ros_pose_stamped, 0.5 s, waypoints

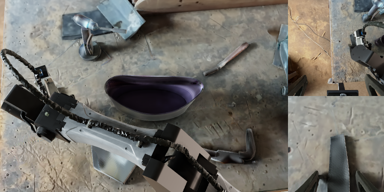R 352 207 14, 49 15 -86, 27 -96 -1, 61. L 278 330 298, 45 0 -89, 0 -100 0, 93. Camera 2 1 859, 40 -1 -92, -7 -100 -2
right_pose: {position: {x: 0.3525, y: 0.2073, z: 0.0138}, orientation: {x: -0.955, y: -0.132, z: -0.262, w: 0.041}}
right_gripper: {position: 0.0611}
left_pose: {position: {x: 0.2776, y: 0.3296, z: 0.2980}, orientation: {x: 0.973, y: 0.002, z: 0.230, w: 0.000}}
left_gripper: {position: 0.0932}

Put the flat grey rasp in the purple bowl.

right_pose: {position: {x: 0.3508, y: 0.2067, z: 0.0129}, orientation: {x: -0.957, y: -0.135, z: -0.255, w: 0.036}}
right_gripper: {position: 0.0204}
left_pose: {position: {x: 0.2776, y: 0.3296, z: 0.2981}, orientation: {x: 0.973, y: 0.002, z: 0.230, w: 0.000}}
